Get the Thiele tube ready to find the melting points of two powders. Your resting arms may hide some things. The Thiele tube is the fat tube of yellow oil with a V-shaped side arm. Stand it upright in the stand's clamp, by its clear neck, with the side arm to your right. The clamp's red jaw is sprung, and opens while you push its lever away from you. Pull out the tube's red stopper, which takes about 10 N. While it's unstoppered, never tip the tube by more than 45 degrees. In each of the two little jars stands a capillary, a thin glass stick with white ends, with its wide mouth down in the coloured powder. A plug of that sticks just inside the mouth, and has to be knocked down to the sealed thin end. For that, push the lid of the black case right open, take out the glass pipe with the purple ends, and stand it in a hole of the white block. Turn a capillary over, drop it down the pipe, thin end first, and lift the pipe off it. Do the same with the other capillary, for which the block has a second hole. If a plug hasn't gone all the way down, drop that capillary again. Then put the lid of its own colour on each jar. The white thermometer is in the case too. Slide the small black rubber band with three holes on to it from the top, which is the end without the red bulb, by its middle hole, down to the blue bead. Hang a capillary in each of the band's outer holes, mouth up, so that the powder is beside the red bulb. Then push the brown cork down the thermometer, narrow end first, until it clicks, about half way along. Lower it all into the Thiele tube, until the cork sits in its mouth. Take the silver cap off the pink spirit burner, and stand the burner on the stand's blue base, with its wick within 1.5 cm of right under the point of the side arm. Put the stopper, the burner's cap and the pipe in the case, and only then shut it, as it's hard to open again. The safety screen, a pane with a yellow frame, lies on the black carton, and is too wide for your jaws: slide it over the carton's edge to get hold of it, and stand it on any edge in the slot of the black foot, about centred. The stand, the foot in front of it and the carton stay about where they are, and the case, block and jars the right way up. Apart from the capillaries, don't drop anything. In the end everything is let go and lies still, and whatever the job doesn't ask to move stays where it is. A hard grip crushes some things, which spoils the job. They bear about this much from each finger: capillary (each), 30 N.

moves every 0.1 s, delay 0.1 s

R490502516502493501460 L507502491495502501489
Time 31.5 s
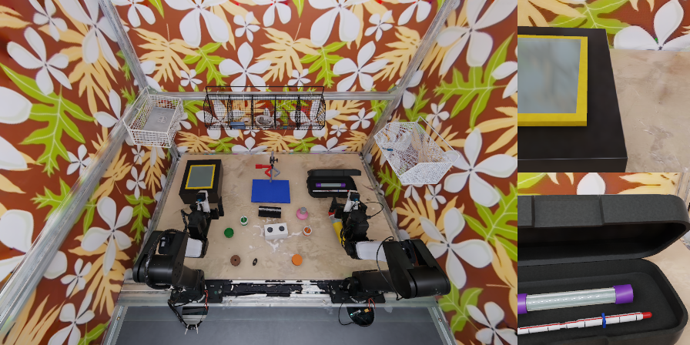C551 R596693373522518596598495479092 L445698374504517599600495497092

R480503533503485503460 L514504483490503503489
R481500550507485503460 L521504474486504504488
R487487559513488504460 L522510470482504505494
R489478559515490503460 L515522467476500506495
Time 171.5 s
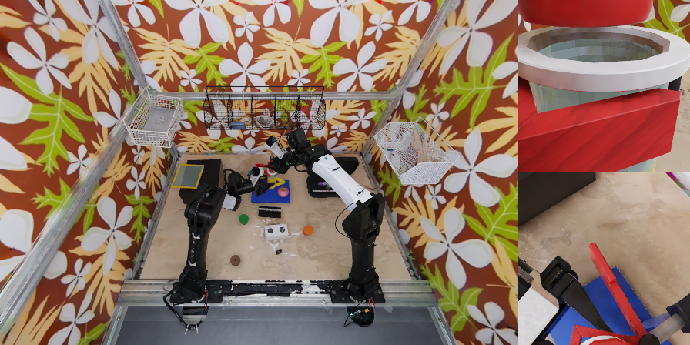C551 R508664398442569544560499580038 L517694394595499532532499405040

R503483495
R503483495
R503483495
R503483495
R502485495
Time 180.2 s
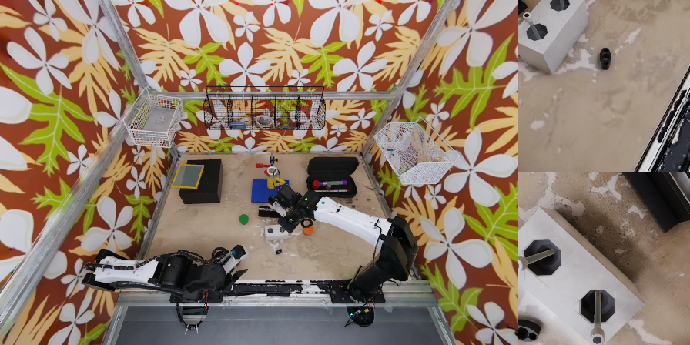C551 R523699342483597519568497573028 L484689299566563541552501415053

R500499495
R500500496
hold
hold
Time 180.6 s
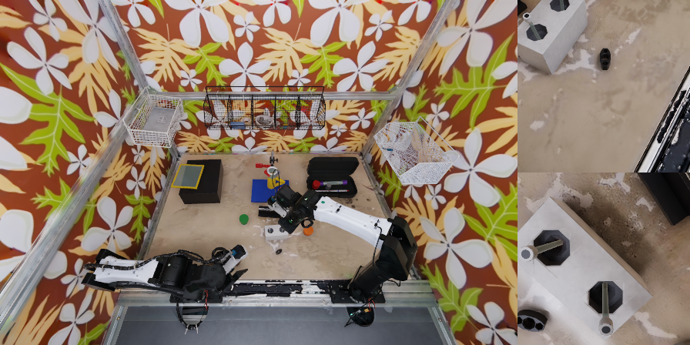C551 R523699341484597517567498574028 L484688299566563541552501415053

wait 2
R501506501
R502513501
R501518502
R501521502
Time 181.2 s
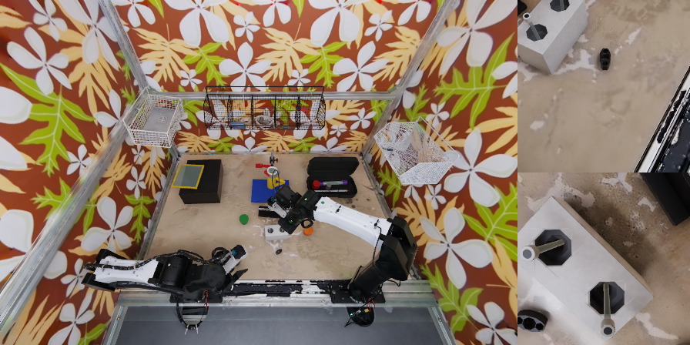C551 R523700340484597517567498575028 L484688299566563541552501415053

R498520504
R497519505
R498519505
R498519505
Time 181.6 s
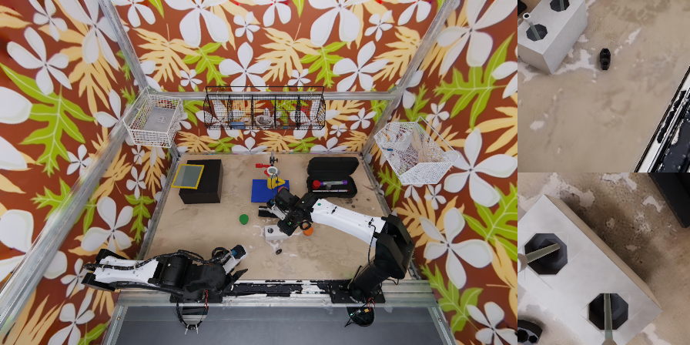C551 R522705341484597516566498575028 L484688299566563541552501415053

R499514504
R500510503
R502506502
R503505501
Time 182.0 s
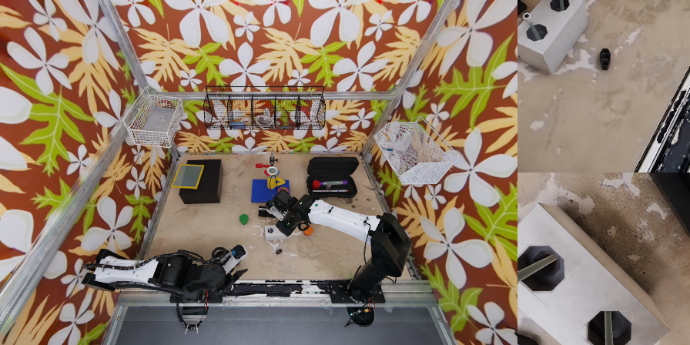C551 R521707342483597517566498575028 L484688299566563541552501415053

R503506501
R503505501
R503504501
R502502501
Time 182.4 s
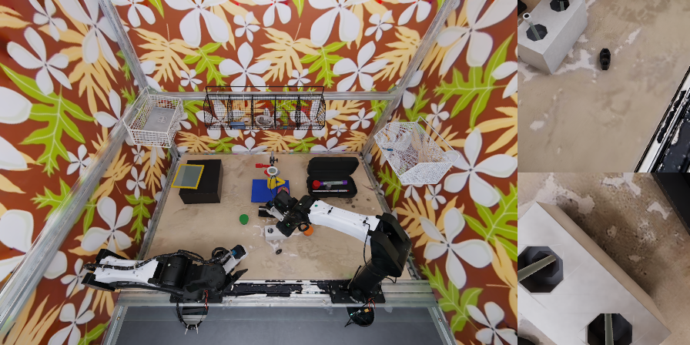C551 R521709341484597517566498575028 L484688299566563541552501415053

hold
hold
hold
R501499500500501500479
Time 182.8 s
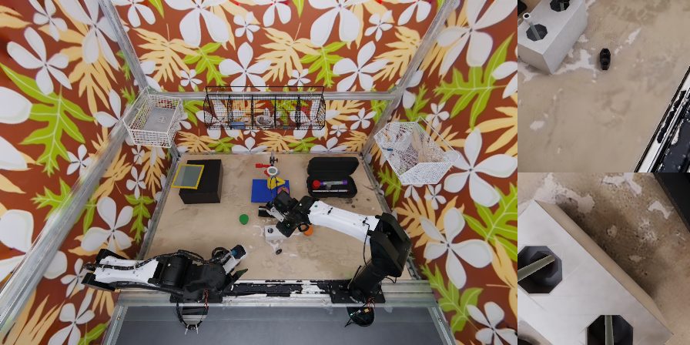C551 R521709341483597517566498575028 L484688299566563541552501415053

R501499500500501500479
R501499500500501500490
hold
hold
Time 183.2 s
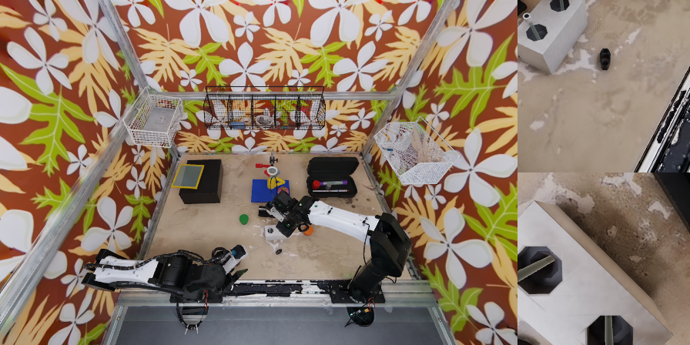C551 R521709342483597517567498575007 L484688299566563541552501415053

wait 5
R501492500
R501485500
R501479499
R500473500
R500464499
R500457499
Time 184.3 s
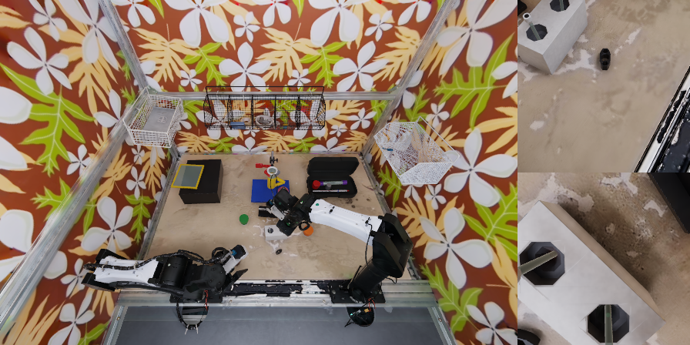C551 R521702342484597517567498574007 L484688299566563541552501415053

R500454497
R501454495
R502471486497506500500
R502486478494513501500
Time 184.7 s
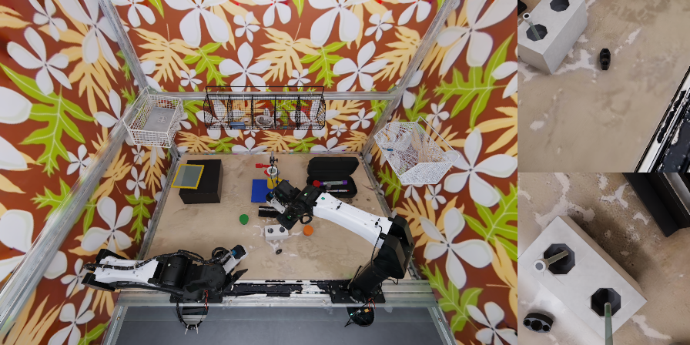C551 R521691343482597518568499573007 L484688299566563541552501415053

R500504462493513501500
R496514451492510501500
R495519453494506500500
R492516464496503501500
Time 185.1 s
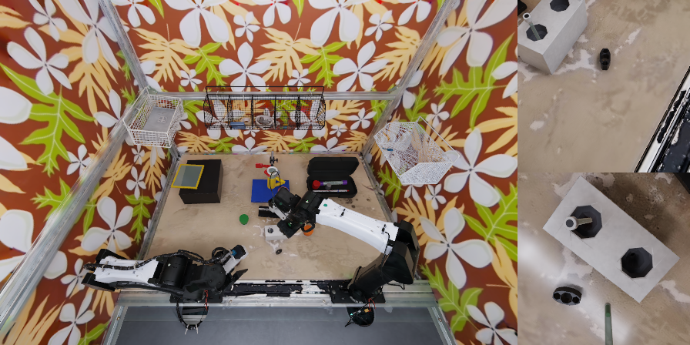C551 R522695329486598512575503566007 L484688299566563541552501415053

R491517480499503503500
R492520490500502503500
R492520496501501503500
R491518499501500504500
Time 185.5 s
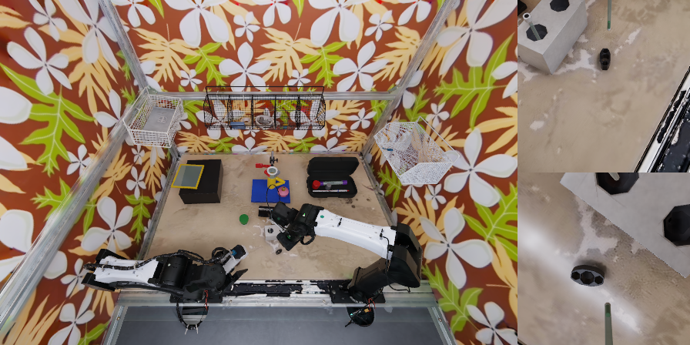C551 R522702324488599510577504564007 L484688299566563541552501415053

R490514500502499504500
R490511500501499503500
R490506500501499503500
R491503500501499502500
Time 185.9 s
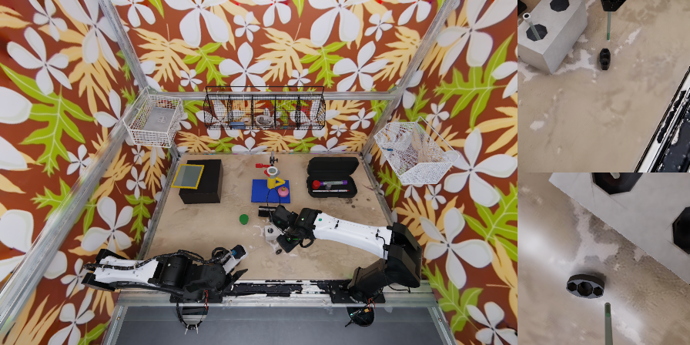C551 R521706325485598511577505563007 L484688299566563541552501415053

R494503499
R495503498
R495503497
R495503497
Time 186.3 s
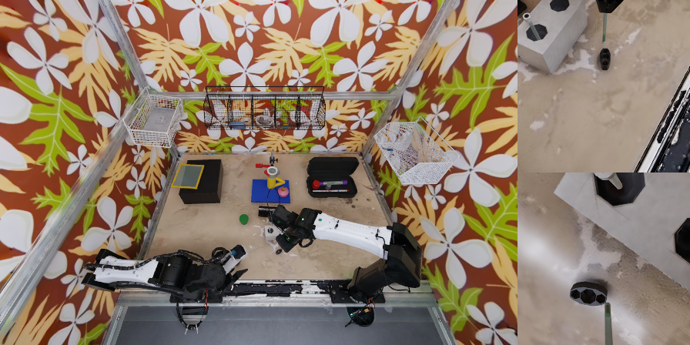C551 R521706325484598511577505563007 L484688299566563541552501415053

R496503497
R498503498
R499502500
hold
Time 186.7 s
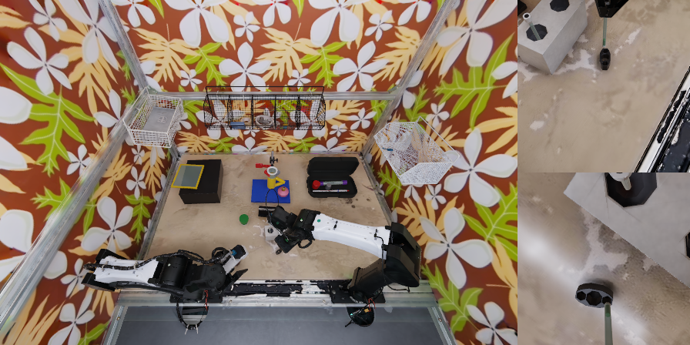C551 R520706324484598511577505564007 L484688299566563541552501415053

hold
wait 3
R500502499
R500504499
R500504499
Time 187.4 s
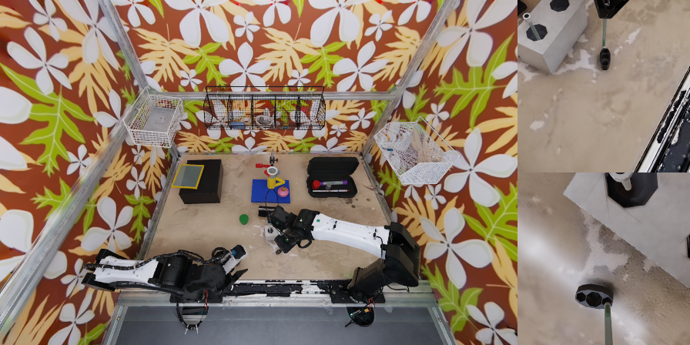C551 R520707324484598511577505564007 L484688299566563541552501415053

R501503499
hold
hold
hold
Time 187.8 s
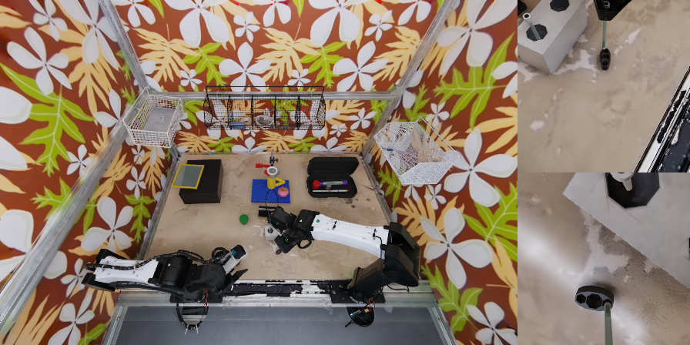C551 R520707324484598511577505564007 L484688299566563541552501415053

R501501499
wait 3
R500502500
R501504500499500499500
R501505501
R500506501499500498500
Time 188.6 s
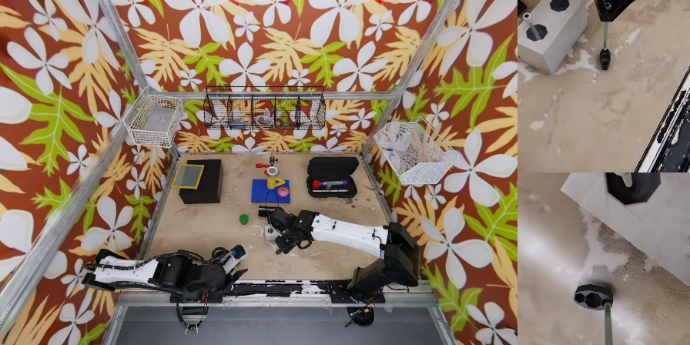C551 R520708324485598511577505564007 L484688299566563541552501415053

R500504501
R500502501
hold
hold
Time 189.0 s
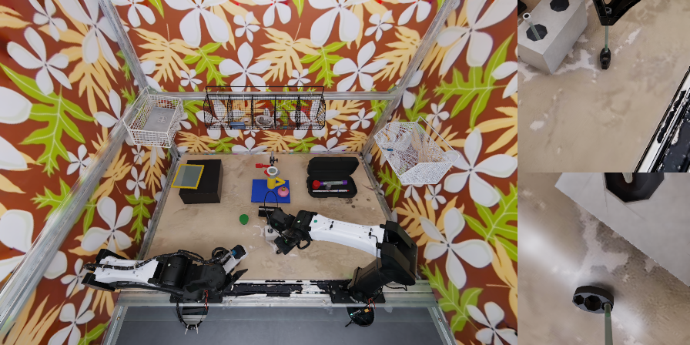C551 R520710324486599510577504564007 L484688299566563541552501415053

hold
R500499501500500500511
R500499501500500500511
R500499501500500500507
hold
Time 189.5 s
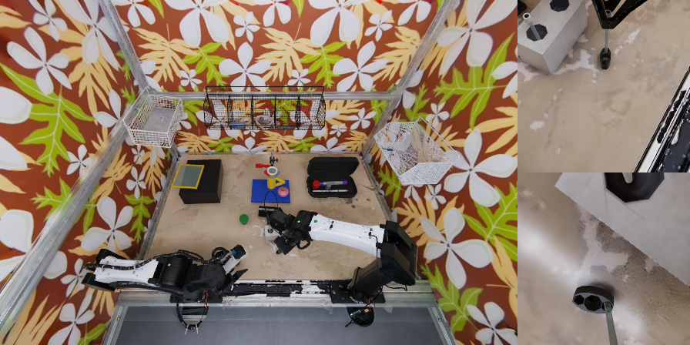C551 R520710324486599510577504564017 L484688299566563541552501415053

hold
hold
R500486502501498500500
R500472502501495499500
R495469510503489499500
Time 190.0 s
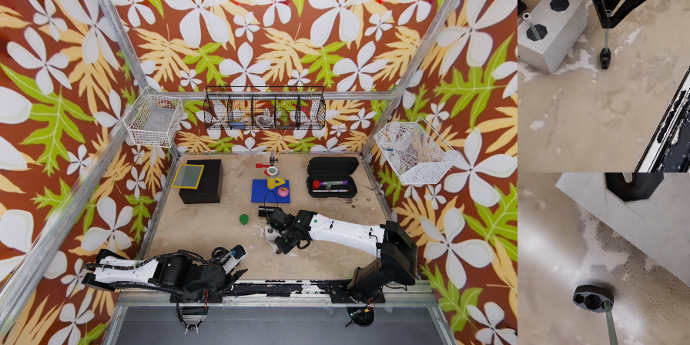C551 R519707324486599510576504565017 L484688299566563541552501415052

R493474516504484499500
R488486527505482499510
R483493537506483498510
R481494537505487499506
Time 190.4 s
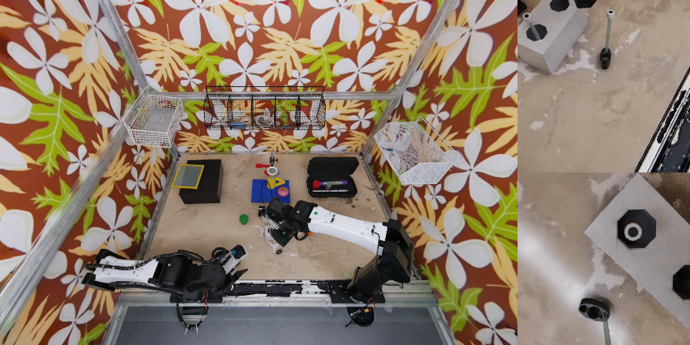C551 R514700332483598513566501575027 L484688299566563541552501415052

R482493533505490501500
R490494519503493501500
R497496509502495500500
R500498503501497499500
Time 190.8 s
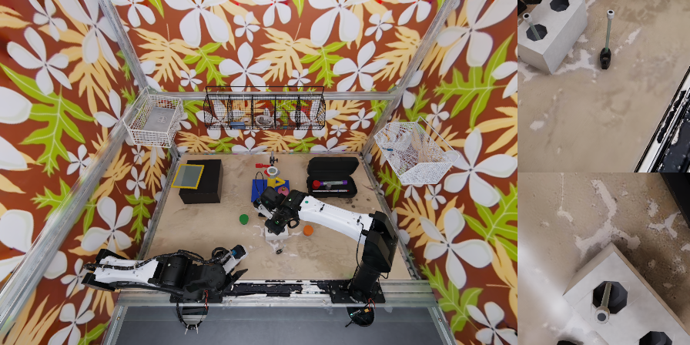C551 R509699340481597515561499579027 L484688299566563541552501415052

hold
hold
hold
hold
